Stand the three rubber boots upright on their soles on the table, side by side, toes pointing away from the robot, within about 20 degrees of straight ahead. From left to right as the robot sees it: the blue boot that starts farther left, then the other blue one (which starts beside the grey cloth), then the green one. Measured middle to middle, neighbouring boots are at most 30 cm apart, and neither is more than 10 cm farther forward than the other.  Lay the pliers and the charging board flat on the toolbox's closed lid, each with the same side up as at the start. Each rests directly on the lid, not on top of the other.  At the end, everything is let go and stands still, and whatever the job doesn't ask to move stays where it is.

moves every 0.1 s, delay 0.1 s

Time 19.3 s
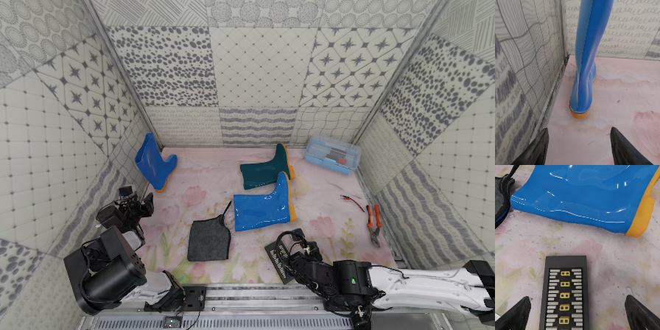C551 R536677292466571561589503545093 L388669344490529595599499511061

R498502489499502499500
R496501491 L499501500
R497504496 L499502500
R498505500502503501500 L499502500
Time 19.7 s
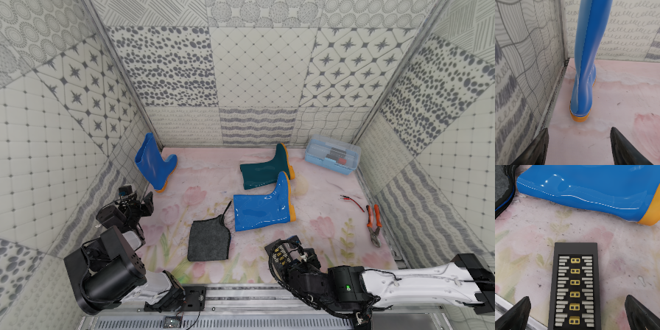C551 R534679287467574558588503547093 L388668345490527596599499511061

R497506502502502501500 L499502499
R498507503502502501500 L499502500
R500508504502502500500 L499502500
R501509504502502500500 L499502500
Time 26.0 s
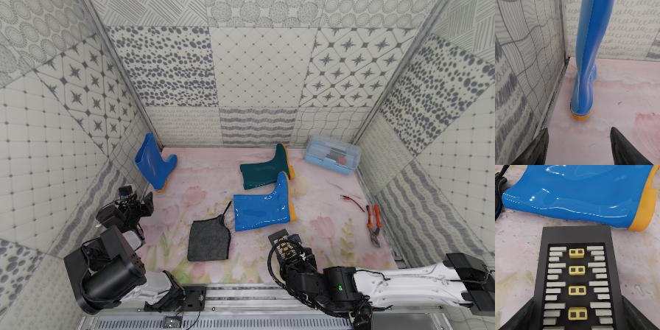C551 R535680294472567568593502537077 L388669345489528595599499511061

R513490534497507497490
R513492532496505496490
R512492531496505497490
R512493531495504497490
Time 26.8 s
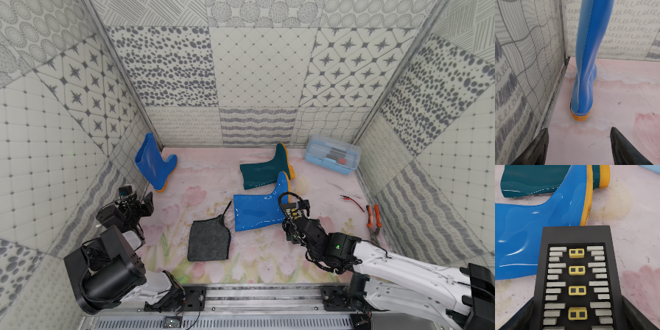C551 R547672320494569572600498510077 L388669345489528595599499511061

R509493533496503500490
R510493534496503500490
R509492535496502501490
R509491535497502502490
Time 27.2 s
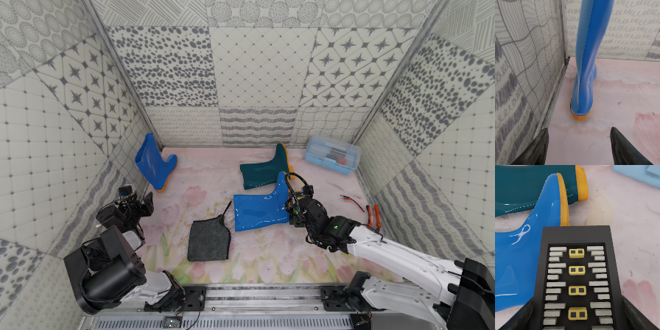C551 R552669330503571571600496501077 L388669345489528595599499511061

R509492535497502502490
R509493535498502502490
R510493536498502502490
R510492536498502503490
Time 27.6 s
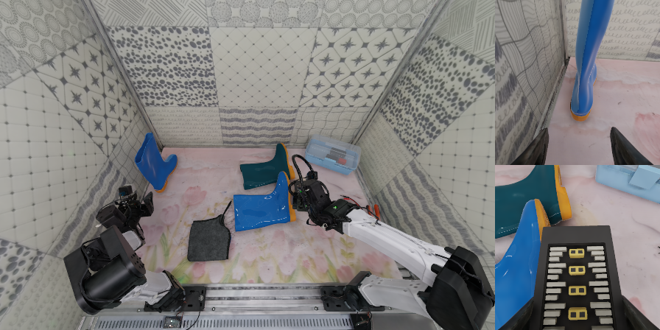C551 R559666344510572569599495490077 L388669345489528595599499511061

R511491537498502503490
R511491537499502503490
R511493536498502503490
R512495536498502503490
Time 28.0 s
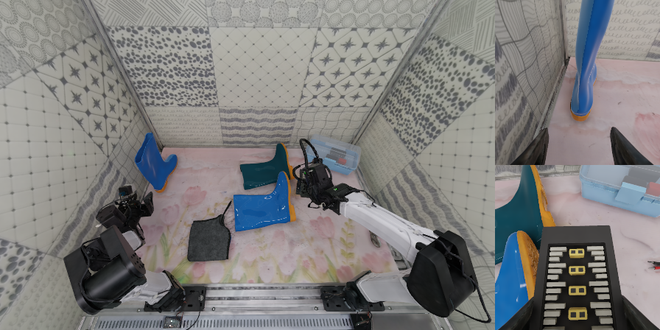C551 R565662356516571568598495482077 L388669345489528595599499511061

R512495536498502503490
R513495536499502503490
R513495536499502503490
R514496537499502503490
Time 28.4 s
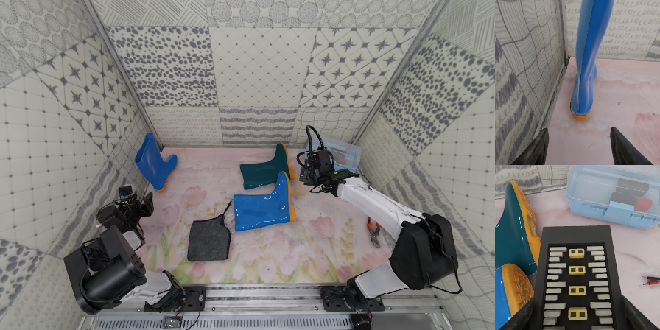C551 R570659367520571567597496475077 L388669345489528595599499511061

R514496537498502504490
R514497537498502504490
R514498537499501503490
R515499536499501503490
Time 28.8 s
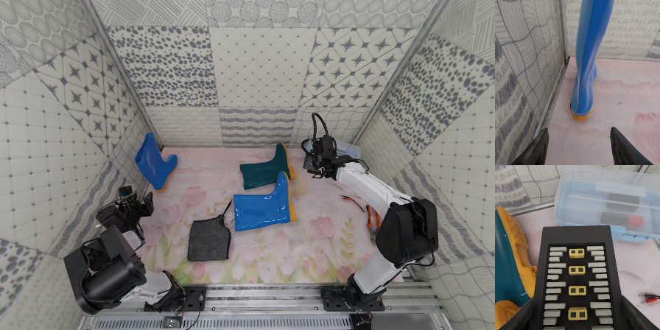C551 R577656381525571566594497467077 L388669345489528595599499511061

R515501536499502503490
R516500537499502504490
R516500537500502504490
R517501537501502504490
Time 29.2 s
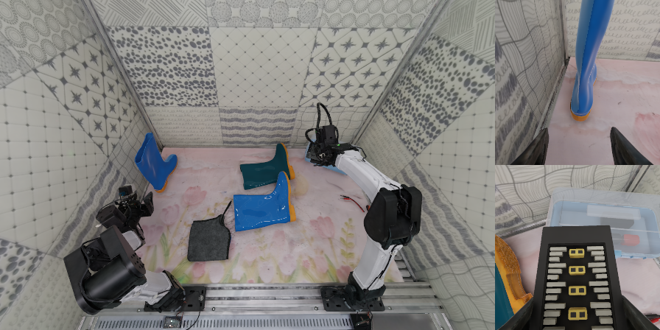C551 R584654394529570565592497461077 L388669345489528595599499511061

R517502537501502504490
R517505537501502504490
R517507537502502504490
R518512536502501504490
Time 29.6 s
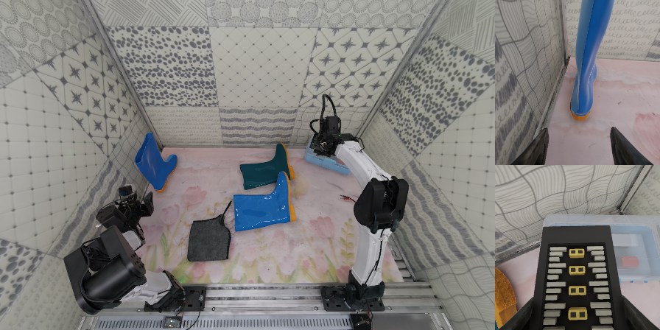C551 R591653406533568565590499456077 L388669345489528595599499511061

R517516534502501504490
R511515524501499504490
R507518519500498504490
R503518517500497504490
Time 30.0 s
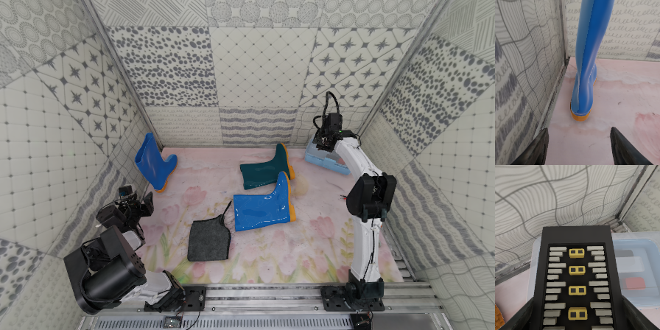C551 R598656416536567565587500452077 L388669345489528595599499511061

R502517519501497504490
R501516515501497504490
R501516512500496503490
R500513511501496503490
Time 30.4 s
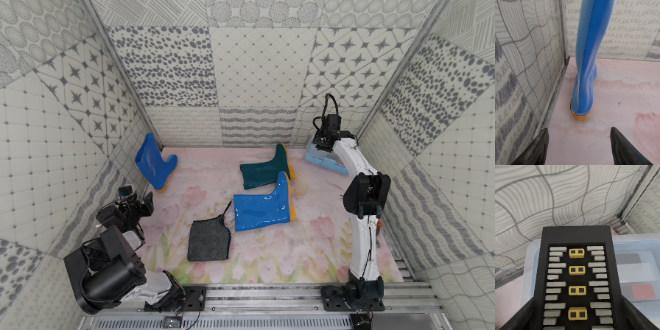C551 R599660419536567565587501451077 L388669345489528595599499511061

R500511512502496503490
R499509512502496503490
R499509512503496503490
R498509511503496503490
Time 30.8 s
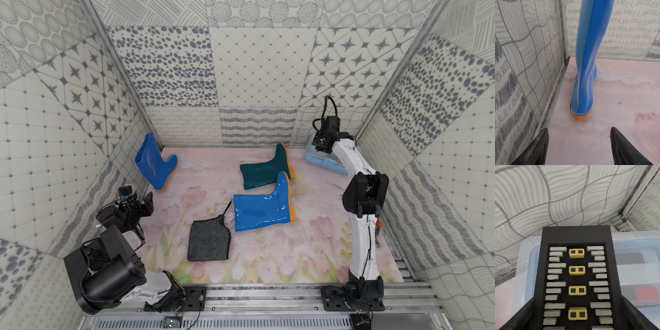C551 R600663420536568564587500451077 L388669345489528595599499511061

R498511510503496503490
R498512509502496503490
R498514507501496503490
R498511507501496503490
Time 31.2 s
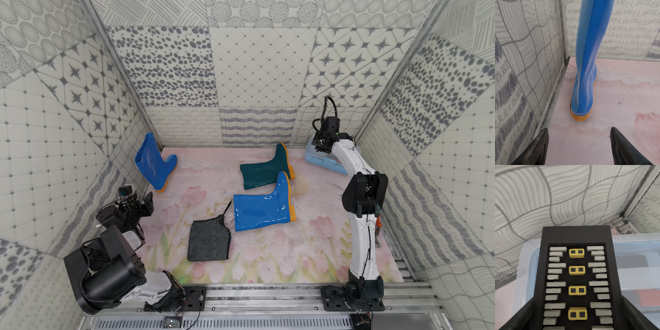C551 R600664421536567565587501451077 L388669345489528595599499511061

R498511506501496503490
R498510506500496503490
R498511506500496503490
R498509505500497503490
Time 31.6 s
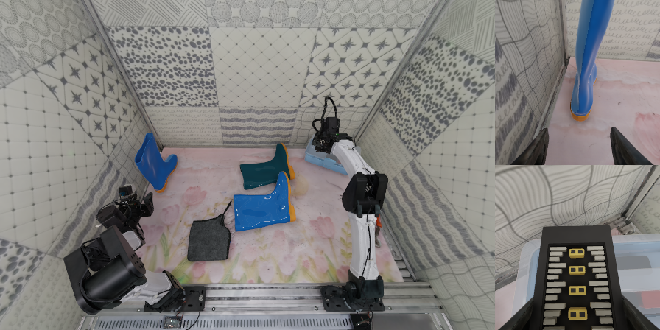C551 R600665421535567565587502452077 L388669345489528595599499511061

R498506504500498502490
R498503502
R498503501
R498502500
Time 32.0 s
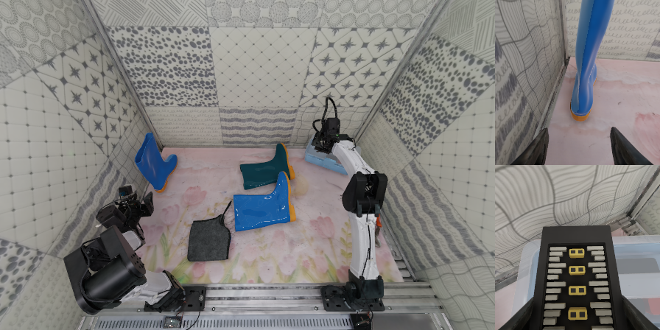C551 R600666423532567567588504453077 L388669345489528595599499511061

R499502499
R499502499
R499502499
R499502499
R499502498
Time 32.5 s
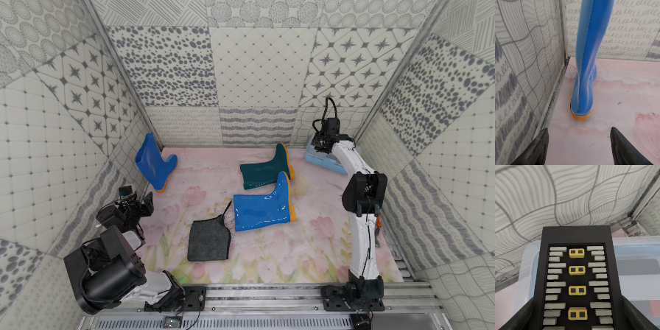C551 R600666423532567567588504454077 L388669345489528595599499511061

R500502497
R500502497
R500502498
R500502498
R500502498
R500502498
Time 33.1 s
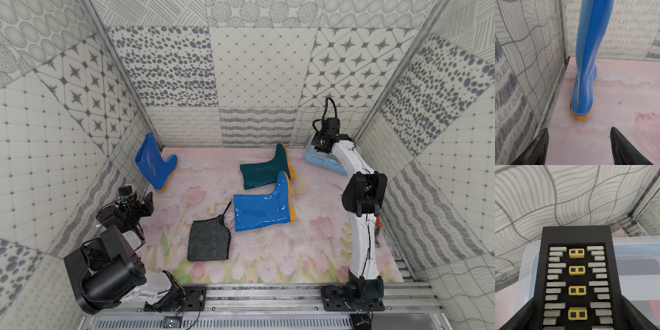C551 R600666423532567567588504454077 L388669345489528595599499511061

R500502498
R500502498
R500502498
R500502498
R500502498499500500516
R500502498499500500516
R500502498499500500515
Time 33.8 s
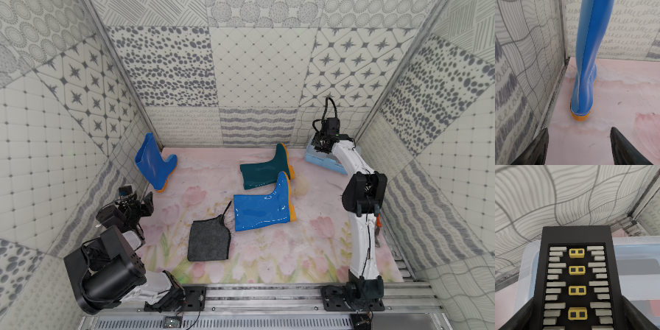C551 R600666423532567567589504454084 L388669345489528595599499511061

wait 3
R500492499502500500500
R500484498503500500500
R500469497506500500500
R499456496508500500500
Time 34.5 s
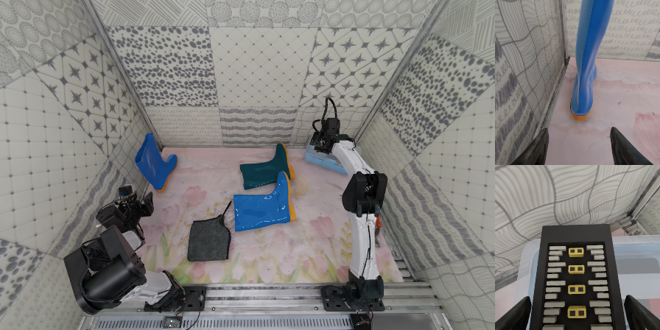C551 R600666423532568566589503454092 L388669345489528595599499511061

R499442496511500500500
R500429497514500501500
R502428494514500501500
R504433491513499501500
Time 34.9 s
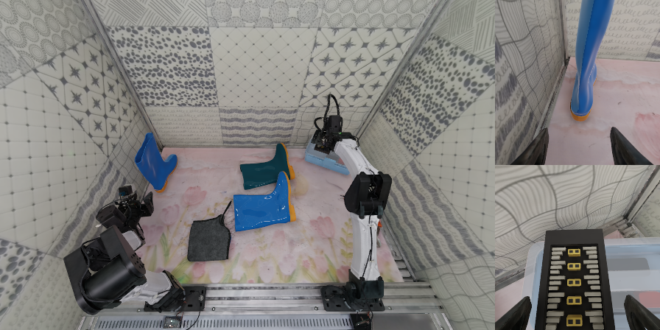C551 R600659421532566568589505454092 L388669345489528595599499511061

R508446483510499500500
R514459477507499500500
R519468471505498500500
R521470470505497500500
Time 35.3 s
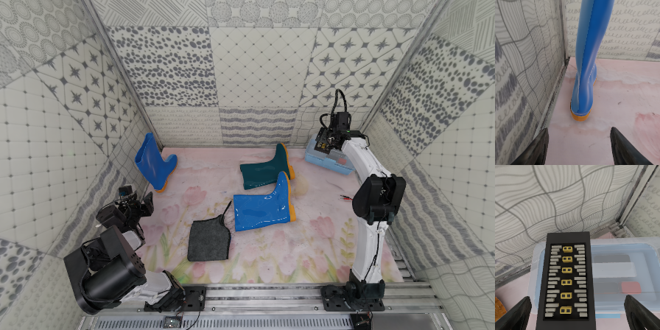C551 R601652415531566569589506454092 L388669345489528595599499511061

R520472470506497499500
R518471471507496499500
R516473472508495499500
R516475472509495498500
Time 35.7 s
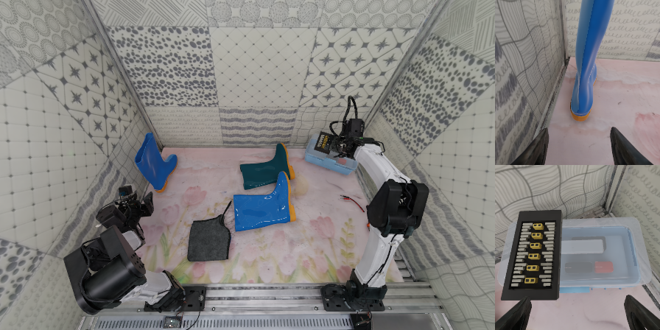C551 R608654400529571564589505454092 L388669345489528595599499511061

R517477472509495498493
R517478473509495497493
R517478475510495497495
R517480475510495497500
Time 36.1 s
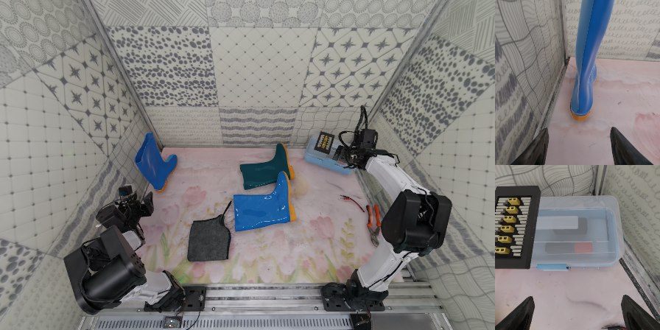C551 R613656388527573563590504456086 L388669345489528595599499511061

R517481475509495497500
R517482476509495497500
R516483476509495496500
R516485475509495496500
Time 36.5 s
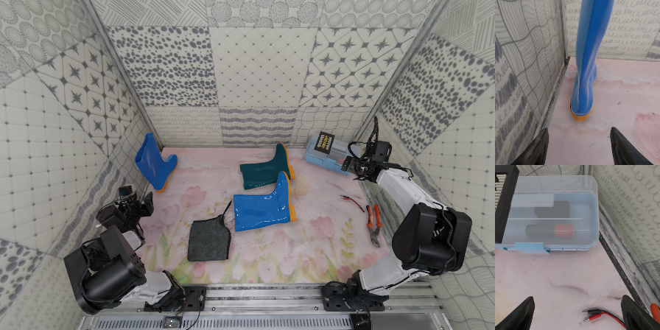C551 R619659376526573563590504457085 L388669345489528595599499511061

R516487475508495496500
R516487475508495496500
R516488476508495496500
R515490475508494495500
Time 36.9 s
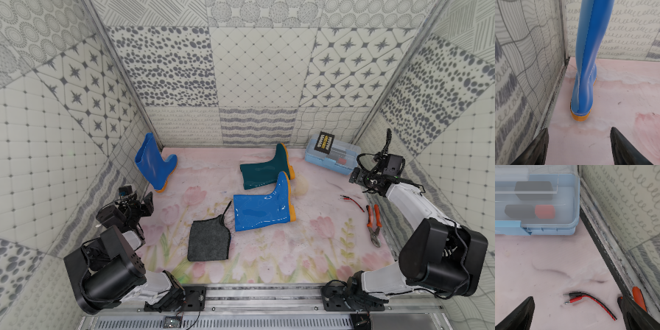C551 R625663361525575562591504458085 L388669345489528595599499511061

R515491475508494495500
R515492476508494495500
R515492477509494494500
R516494477509494494500
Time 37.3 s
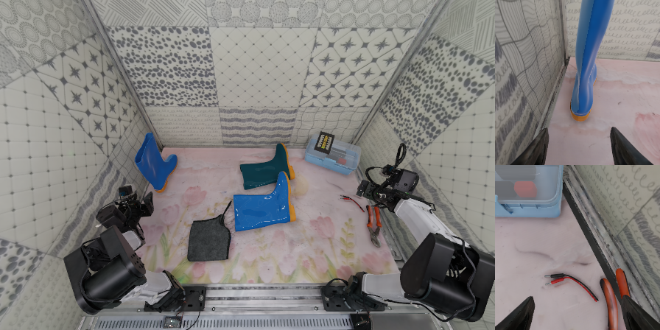C551 R630668349525575561591504459085 L388669345489528595599499511061

R516495477508494493500
R516495478508494493500
R516496479508494493500
R516498479508493492500
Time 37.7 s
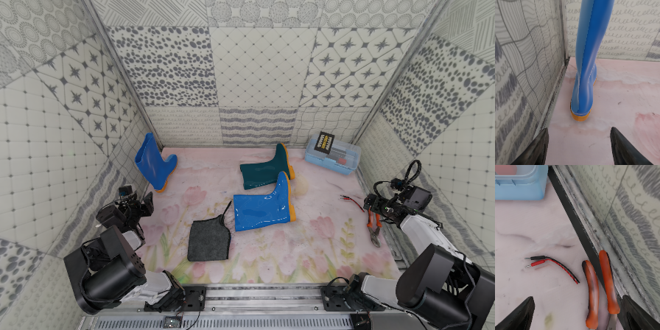C551 R635673337525575561591504459085 L388669345489528595599499511061

R515502484508493492500
R514503489508493492500
R511498498508493492500
R510496506508494492500
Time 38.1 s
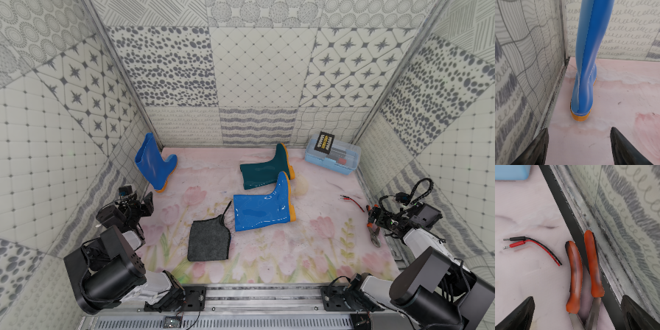C551 R638680327524575562591504460085 L388669345489528595599499511061

R509497511508494492500
R509501511507496493500
R509501509506497494500
R510495510506497494500
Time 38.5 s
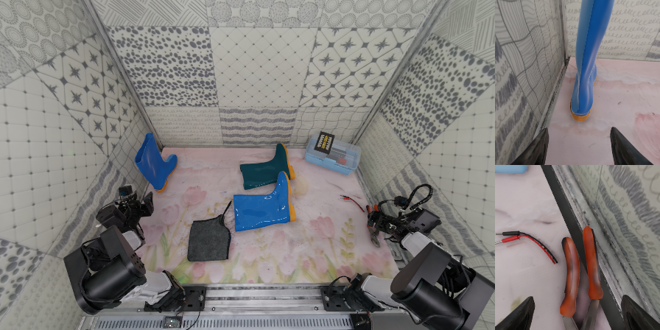C551 R639683327524574564593503462085 L388669345489528595599499511061

R510492511507497493500
R509493511506497494500
R507495510506497494500
R507496511505498495500
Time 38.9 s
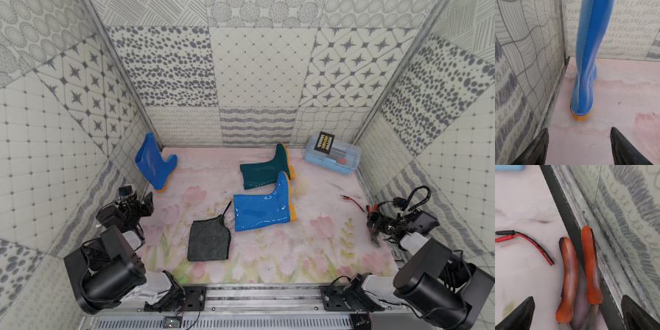C551 R640686327524573564593502463085 L388669345489528595599499511061

R506495510505498495500
R506492510505498495500
R506490509505498495500
R506490508505498495500
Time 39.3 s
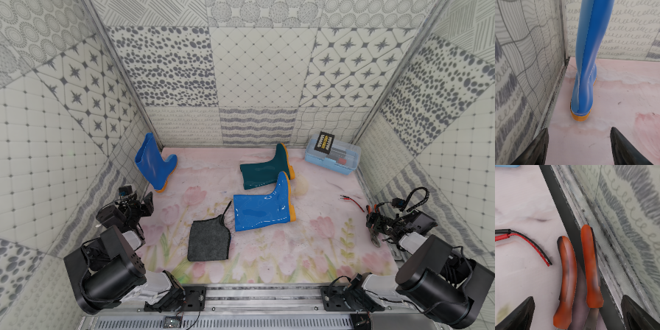C551 R640688328524572564593502463085 L388669345489528595599499511061

R506490508505498496500
R504492507504498496500
R502494505503498498500
R501496503
